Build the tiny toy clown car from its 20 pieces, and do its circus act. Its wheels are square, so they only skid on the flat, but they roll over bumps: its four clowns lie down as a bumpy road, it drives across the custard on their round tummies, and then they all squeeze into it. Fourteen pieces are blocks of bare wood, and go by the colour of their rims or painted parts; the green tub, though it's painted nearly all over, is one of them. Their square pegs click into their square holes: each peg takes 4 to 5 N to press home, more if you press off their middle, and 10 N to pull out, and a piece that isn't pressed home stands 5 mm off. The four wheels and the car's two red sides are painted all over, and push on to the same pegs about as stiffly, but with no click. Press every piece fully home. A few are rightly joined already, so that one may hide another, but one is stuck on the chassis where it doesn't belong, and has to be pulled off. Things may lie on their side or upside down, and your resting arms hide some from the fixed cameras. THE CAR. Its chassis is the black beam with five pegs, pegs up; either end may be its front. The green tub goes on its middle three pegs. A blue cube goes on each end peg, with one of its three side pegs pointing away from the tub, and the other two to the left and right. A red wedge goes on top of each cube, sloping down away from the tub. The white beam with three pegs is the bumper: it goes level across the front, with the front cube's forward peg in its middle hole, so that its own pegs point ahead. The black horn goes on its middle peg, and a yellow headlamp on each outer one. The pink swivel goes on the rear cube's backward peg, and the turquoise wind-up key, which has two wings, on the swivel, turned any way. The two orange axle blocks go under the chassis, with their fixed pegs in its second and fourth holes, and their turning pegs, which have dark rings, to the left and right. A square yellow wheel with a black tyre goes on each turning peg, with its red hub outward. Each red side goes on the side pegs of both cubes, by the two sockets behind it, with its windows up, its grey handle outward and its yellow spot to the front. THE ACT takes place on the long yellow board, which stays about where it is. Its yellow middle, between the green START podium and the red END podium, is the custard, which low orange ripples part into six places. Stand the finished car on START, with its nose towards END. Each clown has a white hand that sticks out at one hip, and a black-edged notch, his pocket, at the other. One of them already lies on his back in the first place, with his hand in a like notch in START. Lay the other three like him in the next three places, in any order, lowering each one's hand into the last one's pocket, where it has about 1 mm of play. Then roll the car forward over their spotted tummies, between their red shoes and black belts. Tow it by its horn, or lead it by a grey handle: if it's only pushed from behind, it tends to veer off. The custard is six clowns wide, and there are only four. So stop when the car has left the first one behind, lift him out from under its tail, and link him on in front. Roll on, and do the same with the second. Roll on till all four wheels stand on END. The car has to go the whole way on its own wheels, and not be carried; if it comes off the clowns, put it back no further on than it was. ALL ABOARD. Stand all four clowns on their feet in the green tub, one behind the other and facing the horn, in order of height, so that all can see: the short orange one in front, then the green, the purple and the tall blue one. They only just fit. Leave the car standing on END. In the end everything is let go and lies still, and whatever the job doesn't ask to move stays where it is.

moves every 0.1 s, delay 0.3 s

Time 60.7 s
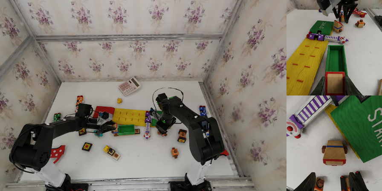C550 R533700353499600499567501574056 L465692355591540510510502401031

R504494500
R504494500
R504494500
R503495499
R502497499
R501499498
R501500498
R501500498
R501500498
R501500498 L501502499502500500490
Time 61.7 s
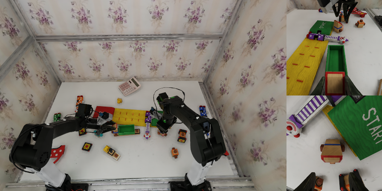C550 R534698354500600500567500574056 L465692355591540510510502401031

R501500498 L503503498503500500490
L503502499
L502499501
L500496504
L500497503
L500497502
L500497502
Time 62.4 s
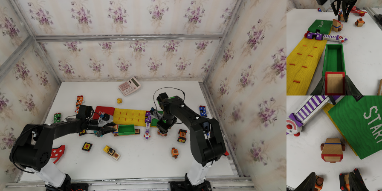C550 R534698353500600499568500574056 L466693354591540510509503401031

L499497502
L499498501
L500498501
L500498501
L500497502
L500497502
L500497501
L500497501
L499497501
L500497501
L499497502
L500497502
L500497502
L500497501
L500497501
L500497501
L500497501
L500497501
L500497501
L498499502
L496500503500499500490
L497504502499499500490
L498507501497499501490
L498510500496499501490
L498513500495499501490
L498515499495499501490
L498515499494500501490
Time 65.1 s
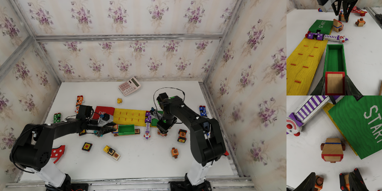C550 R534698353500600499568500574056 L466694354591540510510504401031

L498512499495500501490
L498511498495500501490
L496515497494498503490
L494519495493498505490
L492524493492497507490
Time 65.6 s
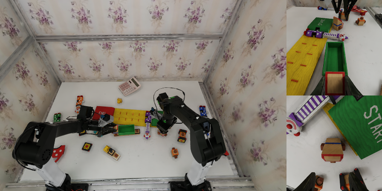C550 R534698353500600499568500574056 L466696354591540509510501400031

L490529491491496509490
L488533489489495511490
L487537487488495512490
L486540486486494513490
L485543485485494514490
L484545484484493515490
L483545484484493515490
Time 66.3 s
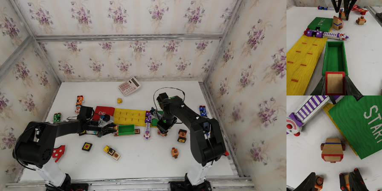C550 R534698353500600499568500574056 L466697354591540510510502401031

L483547483483493517490
L482550482482493518490
L482553480481493519490
L481554480481492519490
L480554480481492519490
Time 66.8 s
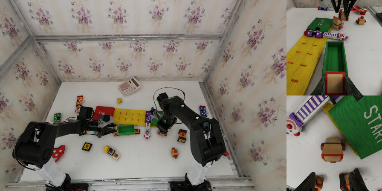C550 R534698353500600499568500574056 L466697354591540510510503401031

L480554481481492519490
L480554481481492519490
L480554480481492519490
L480554481481492519490
L480554481481492520490
L480554481481492520490
L480554481481492519490
L481554480482492519490
L481554479484492519490
L481554479483492519490
L481554480483493519490
L480554483480492517490
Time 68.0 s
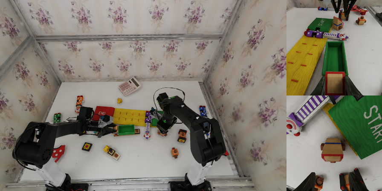C550 R534698353500600499568500574056 L466697354591540511510503401031

L478555485477491515490
L479555485477491515490
L481554483478491516490
L482554482477492520490
L482554481475493523490
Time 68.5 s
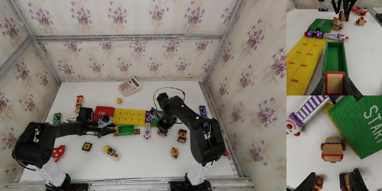C550 R534698353500600499568500574056 L466697354592538511510503401031

L482554482476493522490
L481555481477493522490
L480554479481493523490
L481554477483494525490
L481554477483494525490
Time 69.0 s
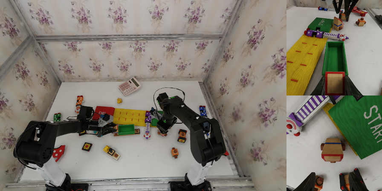C550 R534698353500600499568500574056 L466697355592539509510500401031

L480554478483493524490
L479554480482492520490
L478555481481491517490
L478554481481491517490
L478554481481492517490
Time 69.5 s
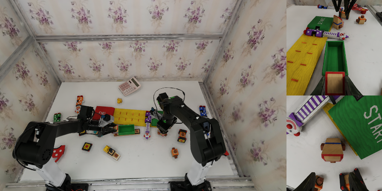C550 R534698353500600499568500574056 L466697355590542510510502401031

L480554481480492518490
L480554481480492518490
L480554481480492518490
L480554481480492518490
L480554481480492518490
